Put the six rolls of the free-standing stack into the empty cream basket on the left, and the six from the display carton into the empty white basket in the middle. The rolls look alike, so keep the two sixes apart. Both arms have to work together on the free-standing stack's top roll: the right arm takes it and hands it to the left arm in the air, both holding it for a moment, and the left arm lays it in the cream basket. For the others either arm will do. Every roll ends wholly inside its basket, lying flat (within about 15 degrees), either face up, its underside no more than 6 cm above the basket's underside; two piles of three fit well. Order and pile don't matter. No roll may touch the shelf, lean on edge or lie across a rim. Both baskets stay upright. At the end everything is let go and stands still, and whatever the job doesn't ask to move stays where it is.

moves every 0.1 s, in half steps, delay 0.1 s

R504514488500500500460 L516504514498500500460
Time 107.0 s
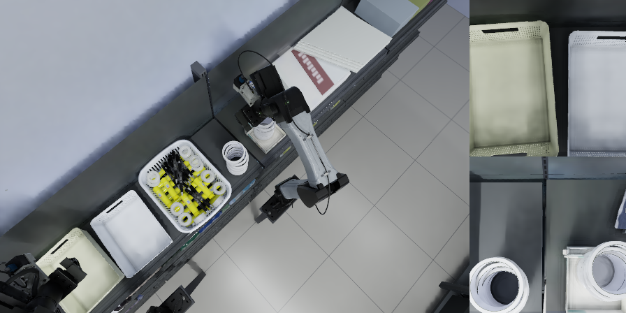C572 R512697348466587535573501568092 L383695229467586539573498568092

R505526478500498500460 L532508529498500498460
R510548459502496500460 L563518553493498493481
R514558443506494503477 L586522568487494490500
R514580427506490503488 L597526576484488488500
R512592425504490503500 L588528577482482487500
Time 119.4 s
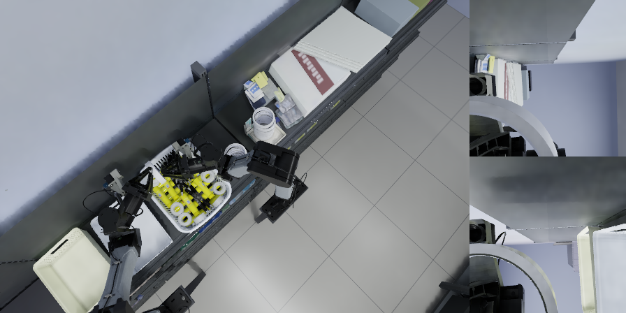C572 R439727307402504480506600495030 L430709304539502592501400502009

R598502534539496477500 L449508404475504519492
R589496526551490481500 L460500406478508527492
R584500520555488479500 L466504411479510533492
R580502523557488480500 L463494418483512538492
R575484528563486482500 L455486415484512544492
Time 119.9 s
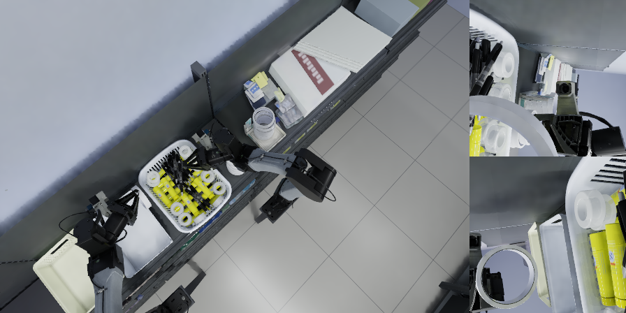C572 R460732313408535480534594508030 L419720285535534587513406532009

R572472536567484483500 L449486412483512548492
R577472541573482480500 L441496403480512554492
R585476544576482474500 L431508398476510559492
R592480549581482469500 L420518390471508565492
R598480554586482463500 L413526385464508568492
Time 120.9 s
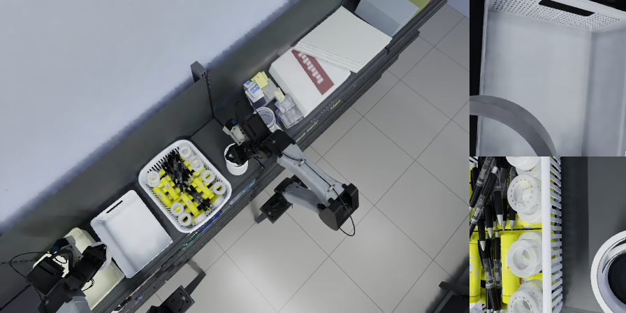C572 R499728321443582510567539563030 L388734240496586551565463567009

R610514564570488443500 L423566352443498549492
R581534558550490456500 L440552377457498534492
R554556546529490466500 L459536402469496520492
R532558529513492476500 L484518439483496510492
R522542515507492481500 L500510468492496503492
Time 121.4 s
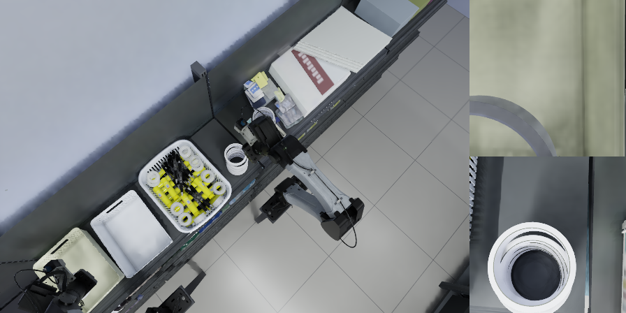C572 R511731330458585532569506572030 L374744220475593528570498571009

R515528508504494486500 L510508483498494498492
R513522508502494488500 L510504487501492496492
R513524506502496488500 L510504487501490496492
R511524506502496488500 L512504487503490496492
R510518503501496490500 L512504489503490496492
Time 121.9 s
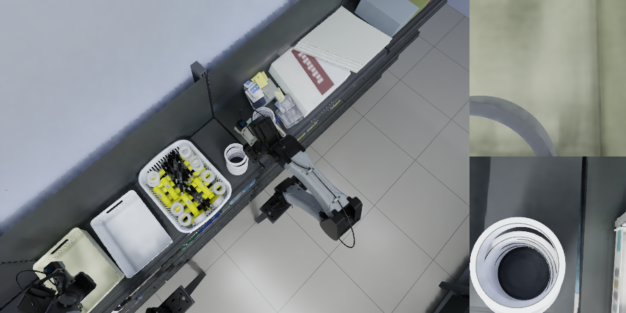C572 R513733331461586533568503573030 L374744218474593526571500570009

R506510503501498494500 L507502495503492496492
R504504503 L504500499503494496492
R502504500 L504502499
L504502501
hold
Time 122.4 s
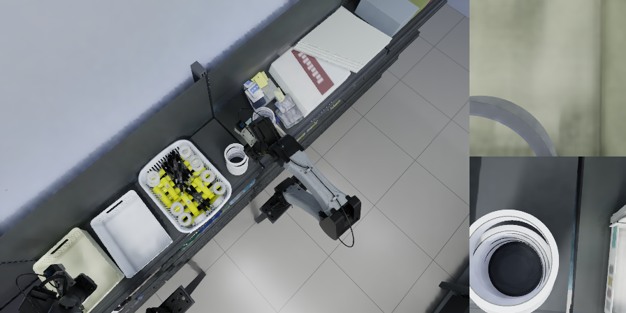C572 R514735331463587533567501574030 L375744217474593526569499573009

hold
hold
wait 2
R495514505 L497518508
R490530511498500500500 L490536515
R481554520 L483572520
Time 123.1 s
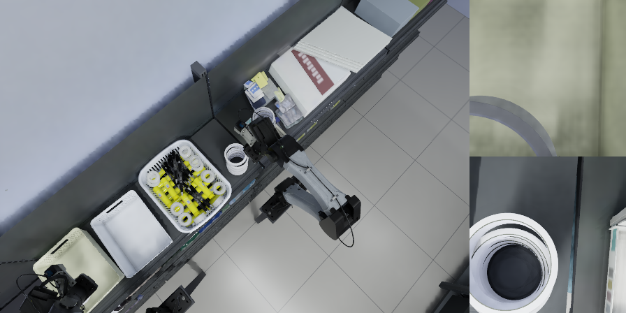C572 R512736332462586534567500574030 L374746217473593526568499573009

R474570527 L483600518
R477570523494500497500 L496610516497502494492
R482564514495500495500 L500602514497502494492
R484546510 L498576512
R487534508500500500500 L499556508
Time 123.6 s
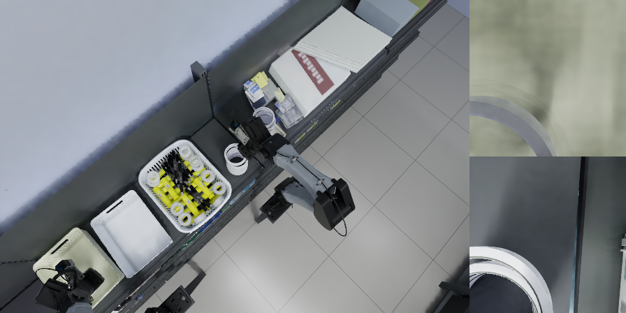C572 R508749338464587533567500574030 L371765220474593527568498573009

R490518503 L499532508
R495508495 L497516508
R495502495 L497508508
R495502495 L497506508
R495502495 L497506508
R495502495 L497506508
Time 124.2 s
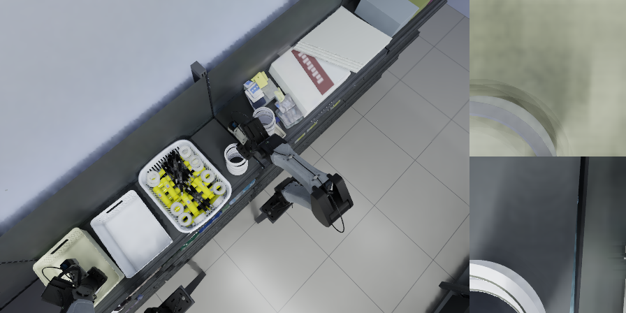C572 R507752339463587533567500574030 L372769220475593527568497573009

R496502497 L497506504
L498504502
L496502499
hold
hold
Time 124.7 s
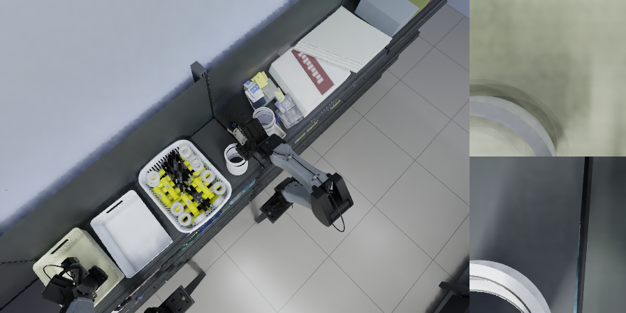C572 R507752339463587533567501574030 L372770221475593527569497573009

hold
hold
R500500500500500500470 L498498500500500502528
R500500500500500500470 L498498500500500500528
R493480509503500505490 L492472503501500504519
R485460518509500507492 L483446508503500508500
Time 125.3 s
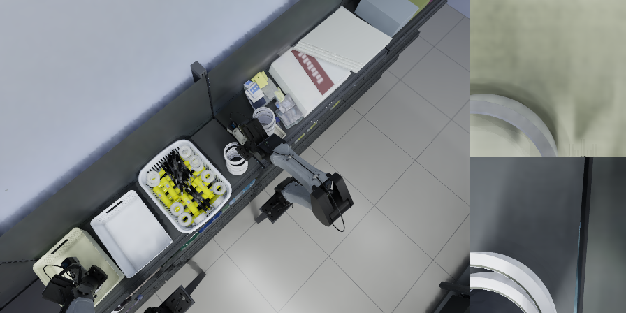C572 R507752339463587533567501574009 L371770221475593526568498573035

R472432514506500513492 L484392510507500505500
R456404510503500519492 L482344516514500504500
R435406491485500532492 L503326549532500490500
R419424473468502544492 L533332583548502474500
R408450451449500551492 L565360614558500460500
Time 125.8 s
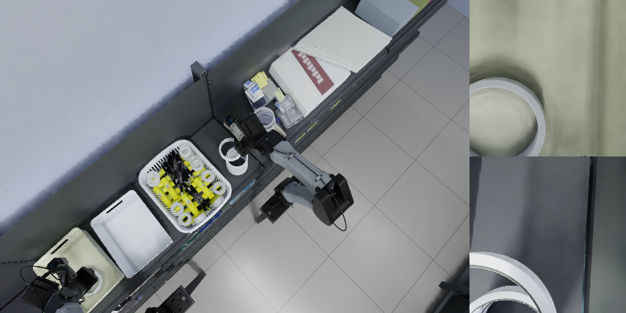C572 R500741339455584530568510573009 L374747224485594531567487573035

R398460437440500554492 L584380635563500454500
R393462429436500558492 L597396645566500448500
R389460424434502557492 L603404643566498443500
R390464420432502557492 L604408641565496438500
R394474417430500555492 L602406639565496436500
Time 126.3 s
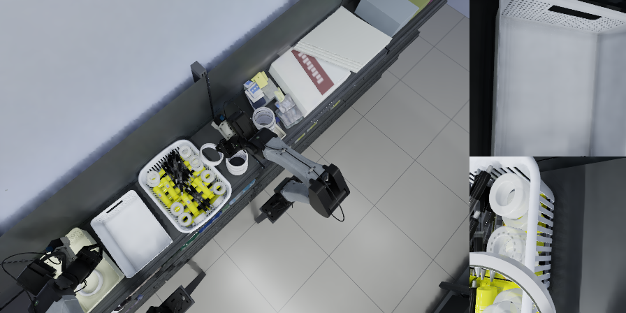C572 R479736329427568506556554562009 L391731250511578562559445559035

R403484416427500548492 L603408629562498434517
R408486419425498544492 L611420616554500429517
R418488424428498539492 L608434594544502427508
R425490427429498533492 L603442577536502428500
R430494434432498527492 L591454561528504431500
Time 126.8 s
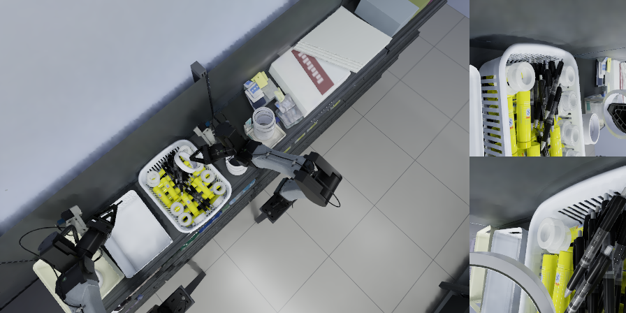C572 R457731317407534487526588540009 L406716278528540587540412527051

R433494440436498524492 L583462554523504437500
R431496446438498522492 L576472549518506440500
R426496449438500522492 L570486550512506441500
R431498462448504513492 L567502558508506443500
R435498475459506504492 L566508566506504444500
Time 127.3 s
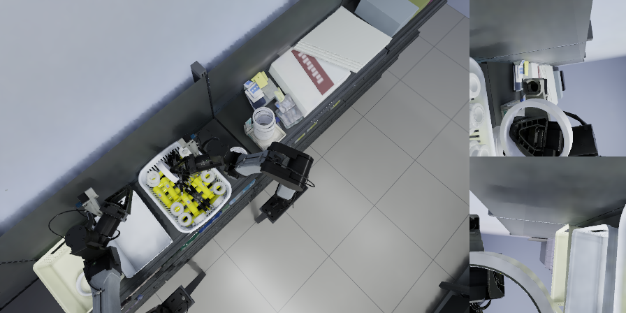C572 R442729304403506476504600509009 L422706292541506591516401499051

R454482496477508505492 L560512565498500457500
R468468510489508509492 L550518559488496468500
R482472516497506508492 L537506552490492483500
R484476512499504506492 L528486548501492494500
R484476510501502506492 L509474536504492499500
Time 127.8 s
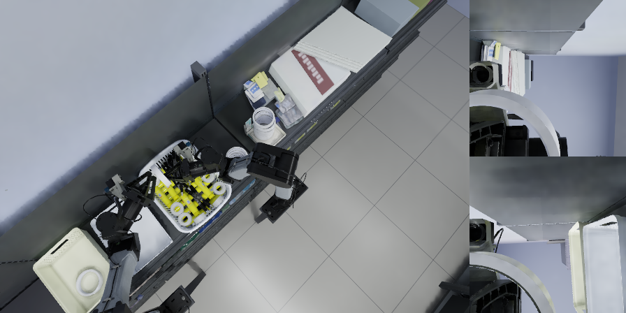C572 R438729302402504478505600498009 L435710303544501590498400502051

R486476510503502506492 L497478522504492501500
R489482507503502506492 L490480513504494501500
R495492505 L493482509
R497498504 L497480510
L497480508
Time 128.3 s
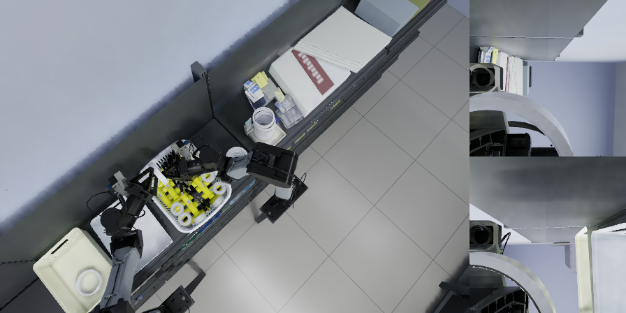C572 R436727303402502479502600498009 L435709305541500591497400502051

L497486506
L500494502
hold
hold
hold
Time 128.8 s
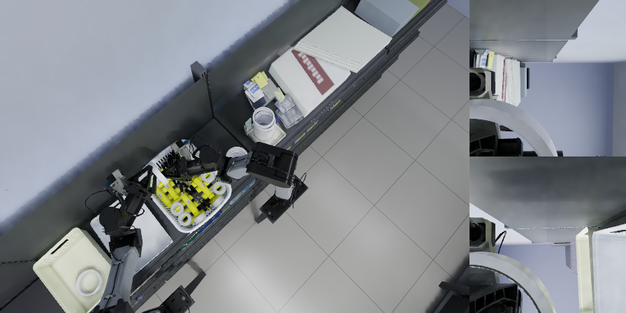C572 R436727303402501479502600498009 L435707306541500591498400501051

L500500500502500500460
L500500500500500500460
L500500500500500500469
L500500500500500500488
L500500500502500502492
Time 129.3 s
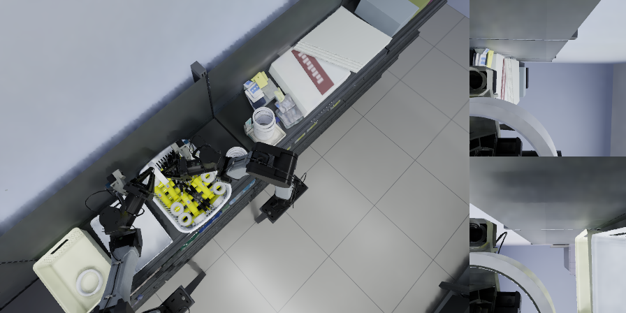C572 R436727304402501480501600501009 L435707306541500591495400502008

L500500500503500505492
L500500500503500505493
R500500498496498497522
R500500498496498497522
R517500510496498497516 L487500488
R533500525 L475502476
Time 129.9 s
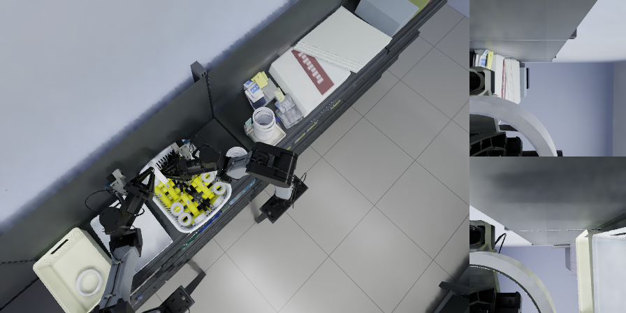C572 R436726304402501480502600498030 L435707306541499591499400500008

R564504535509498491500 L454508451493502505492
R590508539521498483500 L433514428486504512493
R597504527533494480500 L435516414481510524493
R593498517541490481500 L449508414483516532493
R585500510547486480500 L460500422489520539493
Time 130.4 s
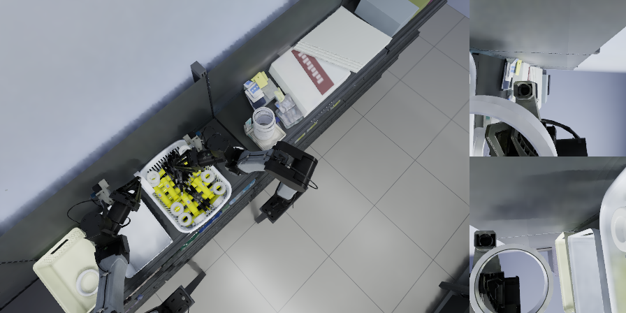C572 R449728313403518482518598502030 L421716295538519591504402518008

R583504509549486481500 L459482432496522544493
R579496513553486483500 L454476435499522548493
R574484518557484484500 L450478437501522551493
R575474524561484484500 L443486432499522554493
R577472527565482483500 L435496430494522556493
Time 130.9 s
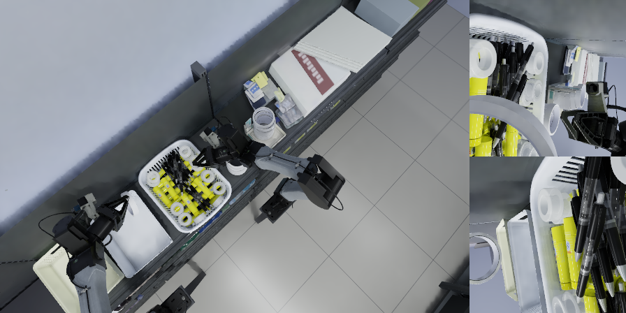C572 R468733315413547482543588520030 L410720281539544581527410535008

R587478530570482477500 L419512426489524563493
R592482537573482472500 L404532422483522566493
R597486544577482468500 L393546413476522569493
R597488546578482464500 L389550408472522571493
R599492544576482460500 L388552404468520570493
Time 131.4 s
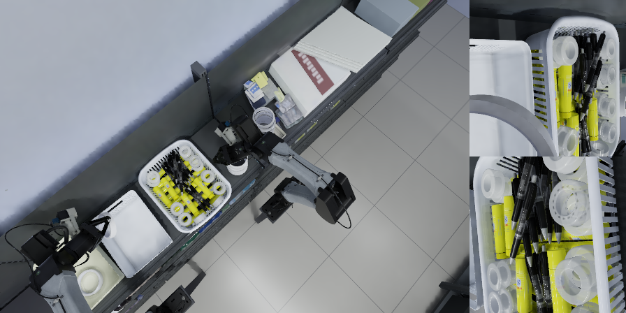C572 R488732318429570494560565547030 L393727264528569567560433544008

R601494544575484456500 L389556398464520568493
R603500546571486451500 L388558392459518565493
R605504547570486449500 L389562386455516560493
R604516549563488450500 L392560386456514557493
R602524548557490451500 L394558389458512553493
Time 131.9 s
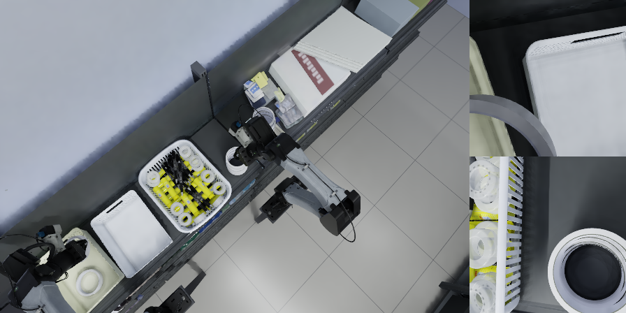C572 R505732324448584517568528568030 L372736247502587549584472546008

R573544540539492463500 L424554405467508534493
R547566527520492470500 L453550419474504517493
R526556514509494481500 L481538449483502504493
R520538503502494486500 L498526469492498497493
R516528500501496490500 L508520483497496494493
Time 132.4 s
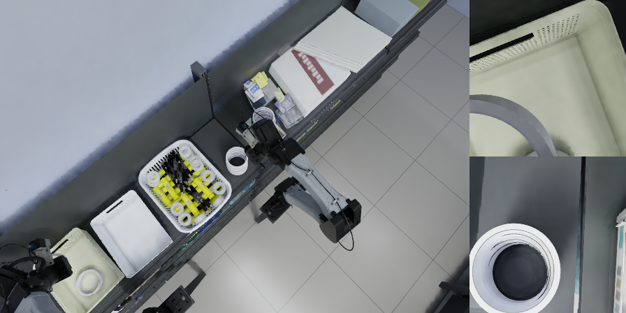C572 R514736330460586533568504573030 L357742233483592534590501543008

R512522500501496490500 L510518485499494492492
R512524498499496492500 L510518485499494492492
R513522496499496492500 L510518485499494492492
R510518497499498494500 L510514489499494494493
R506510497 L507508495501496494492
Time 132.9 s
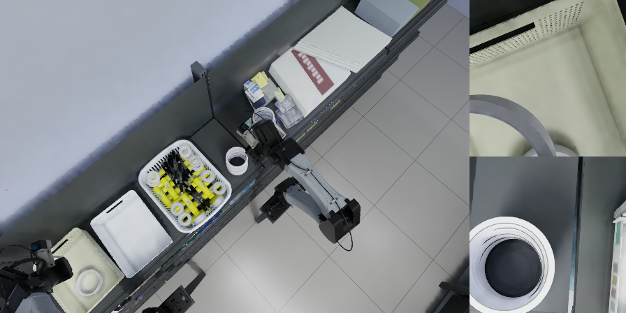C572 R515739330462587532567502574030 L357744232485593533590500543008

R504506499 L504504499
hold
hold
L504502503
hold
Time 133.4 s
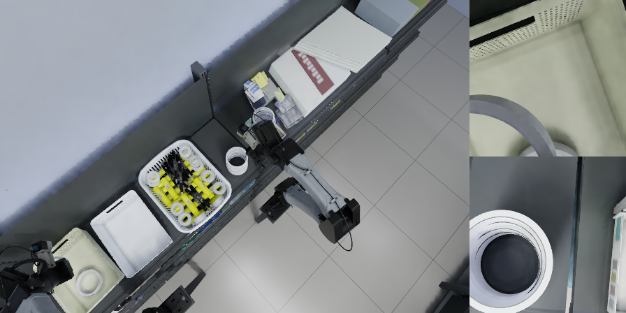C572 R516740330463587532567501574030 L357744231485593533590499544008

hold
hold
hold
hold
hold
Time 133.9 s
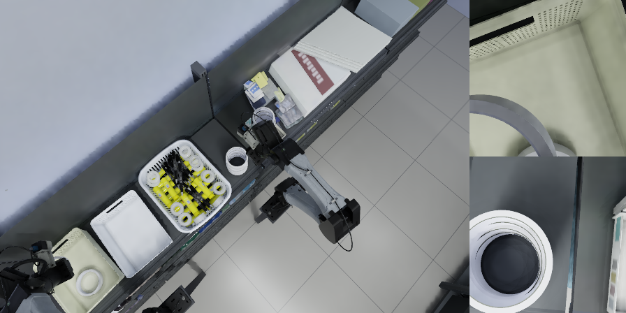C572 R516739330463587532567501574030 L357745232485593533590498544008

hold
R494514503 L497518508
R487528508498500498500 L494536515
R478554515 L491572521
R469570522 L489594521
R472576514493500495500 L497598520
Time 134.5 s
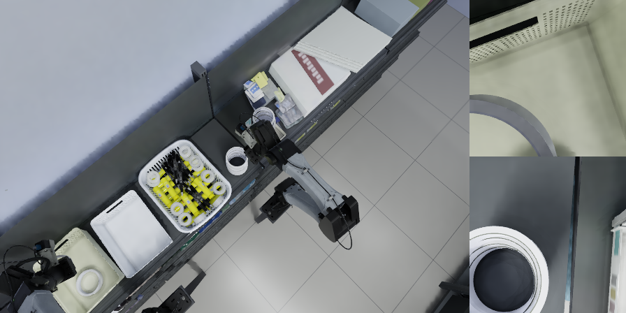C572 R512745334462585535567500574030 L355755233485593534589498545008

R479568509493500495500 L500592518
R481546507496500499500 L498564516
R483534508 L498546514
R490522501 L496520512
R493514495 L497506510
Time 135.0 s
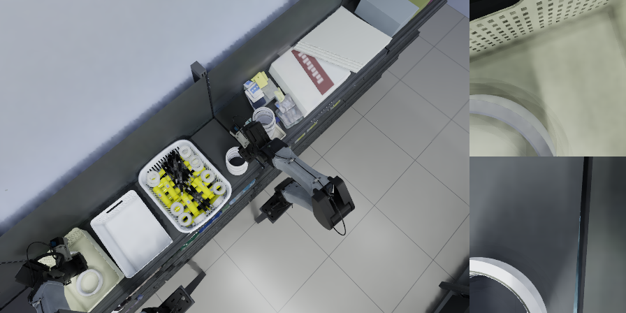C572 R509756337463587533568501574030 L356770235487593533589496545008

R495506493 L495498507
R493504495 L495498507499500506493
R495504495 L495498509499502506493
R495504495 L495498507
R494502497 L495496505
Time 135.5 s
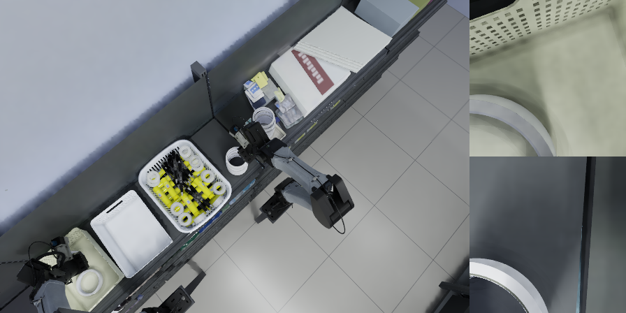C572 R509756337463587532567501574030 L356770236487593534589496545008

R496502497 L494498501
L494498499
L496498499
hold
hold
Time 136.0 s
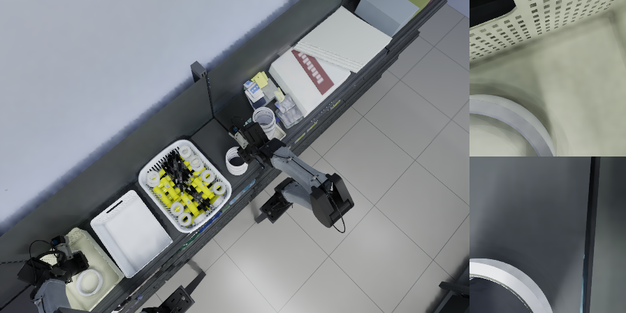C572 R508757337463587532567501574030 L355770236486593533589498545008

hold
hold
R500500500502500500471 L498498502502500500529
R500500500502500500471 L498498502502500500528
R493480509507500505490 L491472505503500505519
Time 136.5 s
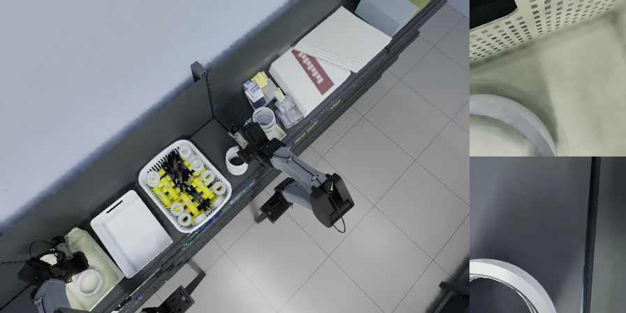C572 R508756337463587532567501574009 L355770236485593533589498545035

R487460518511500508492 L483448508505500509500
R483428520508500513492 L494402517510498501500
R477398519504500517492 L502356527515496496500
R453392504487500533492 L529328552529494482500
R431404485469502546492 L556326576541490467500
